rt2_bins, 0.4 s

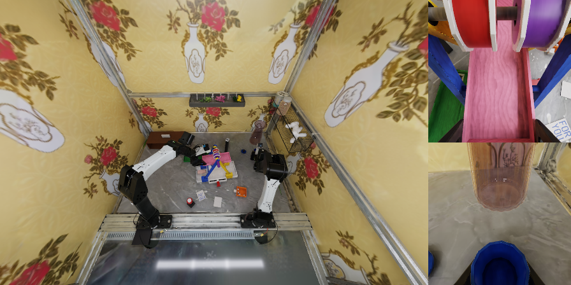R 493 -400 27, 88 -14 -45, -16 -99 -1, 45. L 318 16 199, 10 -66 -74, -99 -14 0, 69. Camera -134 -53 893, 65 0 -76, 0 -100 -1

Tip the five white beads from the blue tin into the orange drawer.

0 128 128 123 129 129 128 255 128 128 128 128 128 128 177
